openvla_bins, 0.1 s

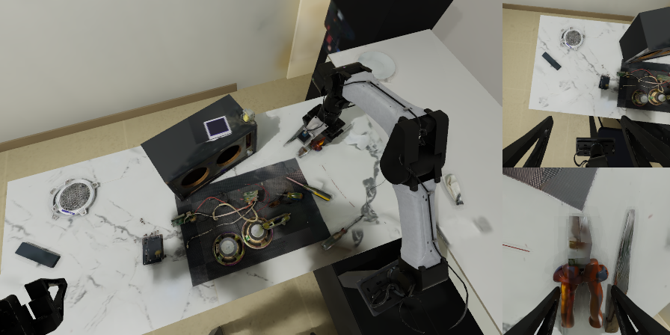R 216 -105 806, -9 48 88, -67 -68 30, 72. L -335 199 363, -20 -1 98, 91 -38 18, 95. Camera 720, 0 -41 -91

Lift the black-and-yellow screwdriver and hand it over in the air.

127 132 123 128 134 139 194 128 128 128 128 128 128 255
